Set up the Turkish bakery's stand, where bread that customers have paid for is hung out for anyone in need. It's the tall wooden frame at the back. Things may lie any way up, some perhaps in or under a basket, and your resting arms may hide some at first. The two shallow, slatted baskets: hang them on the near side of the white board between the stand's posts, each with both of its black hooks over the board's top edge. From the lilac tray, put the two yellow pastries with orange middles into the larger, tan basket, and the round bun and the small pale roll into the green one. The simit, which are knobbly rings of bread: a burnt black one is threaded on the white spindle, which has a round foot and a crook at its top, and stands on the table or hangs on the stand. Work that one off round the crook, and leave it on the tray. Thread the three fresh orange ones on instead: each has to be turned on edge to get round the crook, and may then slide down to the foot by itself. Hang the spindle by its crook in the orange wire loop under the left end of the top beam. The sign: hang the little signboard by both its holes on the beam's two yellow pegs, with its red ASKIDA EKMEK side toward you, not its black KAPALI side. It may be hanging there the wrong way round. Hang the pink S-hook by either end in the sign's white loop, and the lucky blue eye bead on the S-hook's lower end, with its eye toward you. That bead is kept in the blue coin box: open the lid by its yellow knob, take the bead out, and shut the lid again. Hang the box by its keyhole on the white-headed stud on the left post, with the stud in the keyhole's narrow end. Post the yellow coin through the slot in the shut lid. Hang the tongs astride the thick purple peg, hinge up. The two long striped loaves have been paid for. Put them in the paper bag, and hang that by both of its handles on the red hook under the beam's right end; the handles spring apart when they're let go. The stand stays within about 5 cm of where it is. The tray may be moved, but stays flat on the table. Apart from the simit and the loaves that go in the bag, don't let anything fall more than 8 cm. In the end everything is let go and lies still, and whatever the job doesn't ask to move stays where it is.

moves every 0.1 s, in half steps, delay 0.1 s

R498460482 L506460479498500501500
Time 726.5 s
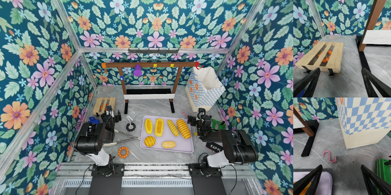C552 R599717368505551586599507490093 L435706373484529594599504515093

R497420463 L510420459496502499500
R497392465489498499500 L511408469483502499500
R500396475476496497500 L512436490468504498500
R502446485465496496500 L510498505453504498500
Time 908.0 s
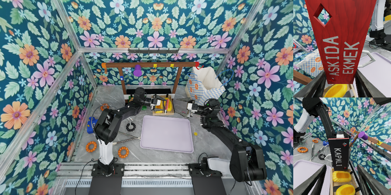C552 R547654351403499522520449584075 L535666359598505483483551416060

R514500483
R508500485
R504500486
R502500487
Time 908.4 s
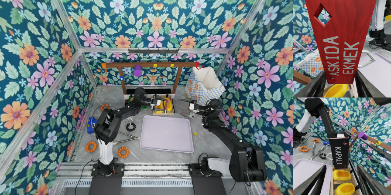C552 R549654351402499521519449584075 L535666359598505483483551416060

R500500487
R501500489
R501500489
R501500491
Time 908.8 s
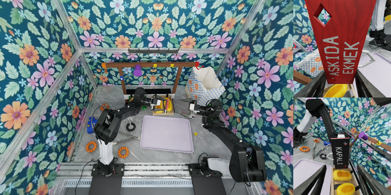C552 R549654350402499521518449584075 L535666359598505483483551416060

R500498494
hold
hold
hold
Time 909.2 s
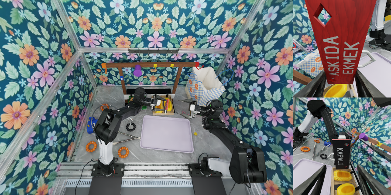C552 R549654349402499520518448583075 L535666359598505483483551416060

hold
R514506498489512499500 L497492511508488504500
R530510495480524498500 L495482523514474510500
R542512495472536496500 L491470532522464516500
R546518500467540494500 L491466537527458519500
R546530506460542494500 L490468543527456521500
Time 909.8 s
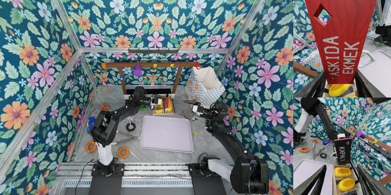C552 R553652346405500530526451583075 L534662362599509495491555417060

R547540510454544494500 L491474545526454523500
R549540508454544494500 L492478547526454523500
R550534505456544493500 L492474547528452523500
R551526503458544492500 L490468547528452523500
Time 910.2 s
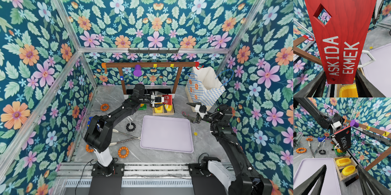C552 R561656346413510548543466584075 L532658367596519519502564423060

R551522501460542492500 L488462548530452522500
R550522499462542491500 L484456549532452521500
R551522496462542491500 L482454550532452521500
R551522495462542491500 L482452550532452521500
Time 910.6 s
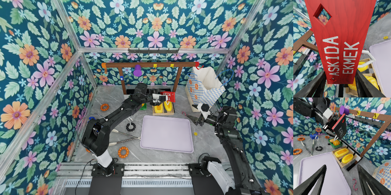C552 R568658345426522563560479578075 L531655372587526542510573433060

R552520492462542491500 L482448550532452521500
R554520491462542491500 L480444548532452521500
R554518491462542493500 L477442547534450521500
R555518489462544493500 L477442547534450521500
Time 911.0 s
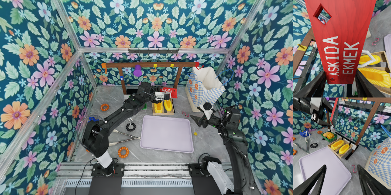C552 R576661344441536572574489566075 L530651378572529563515582445060

R553518488462544493500 L477444547534450521500
R554516485464544492500 L476444550532450521500
R557514486464544492500 L477450553531450519500
R557512486464544492500 L479462555528450523500
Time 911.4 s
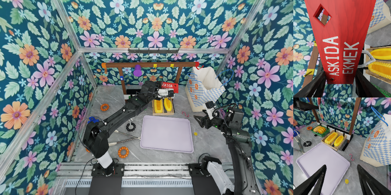C552 R583663342458550575586496551075 L528642382554524581516591462060

R556512484464542492500 L481472554526448523500
R557516486464542492500 L483470552526448523500
R557518486462544493500 L481464548528448523500
R554514485466542492500 L478460545527452521500
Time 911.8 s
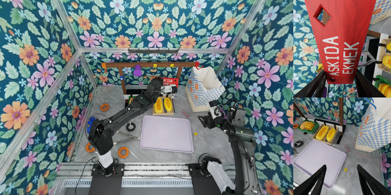C552 R591665340475564573594500533075 L526638388532519593512596476060

R548510487470538493500 L482460541526456517500
R542508487475532493500 L484460536525462513500
R529502491482522495500 L491468526521474506500
R523498493486516496500 L496472520518480505500
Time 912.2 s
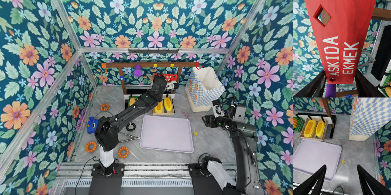C552 R597667338489574566599501515075 L523635393511512599505599487060

R521496493488514495500 L500472519516482503500
R522496495488514495500 L502472520518482503500
R522496495488516495500 L504474520516482503500
R522496495488516495500 L504476520516482503500
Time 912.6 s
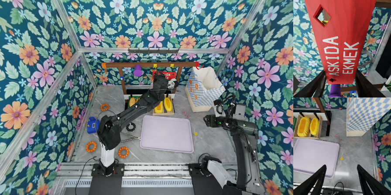C552 R600668337495579562600501507075 L522633395502507600502600493060

R518494497490514495500 L505478517513484502500
R512492498494508495500 L508482512513490500500
R508490500497504497500 L509488508510494499500
R504490501 L511490507508498498500
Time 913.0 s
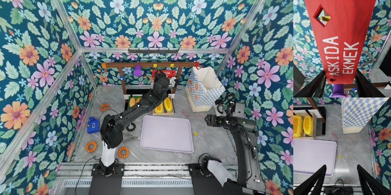C552 R602669336500582557600500500075 L521631396496503600499600497060

R503488501 L511494509506498498500
R501488502 L513496508
R501490504 L513498507
R501496502 L509498503
